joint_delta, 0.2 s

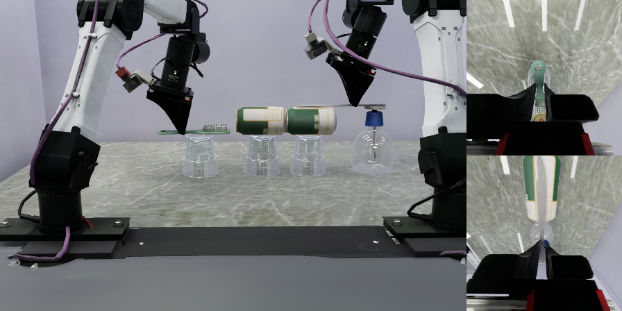R joints 6 108 104 -77 -19 -84, 383 -238 174, 11 35 -93, 99 3 13, 10. L joints -23 121 108 -80 -14 -114, 386 159 111, 6 25 -97, 100 2 7, 17. Camera -705 46 303, 97 -1 -23, -1 -100 0

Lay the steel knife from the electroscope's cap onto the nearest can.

R500501493512501500490 L499501487499498495485
